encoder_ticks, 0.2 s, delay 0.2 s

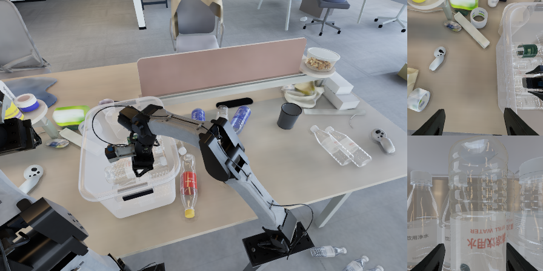R joints 43 137 126 -64 -19 -49, 348 168 92, -4 40 -91, 100 7 -1, 69. L joints 35 92 116 -85 17 28, 305 387 339, 54 3 -84, 6 -100 1, 70. Camera -115 45 719, 65 -18 -74, -26 -97 0
2534,3611,3480,1324,1831,1495,69,2451,3090,3364,1077,2242,2361,70

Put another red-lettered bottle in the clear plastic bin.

2519,3571,3545,1254,1844,1517,69,2451,3090,3364,1077,2242,2361,70
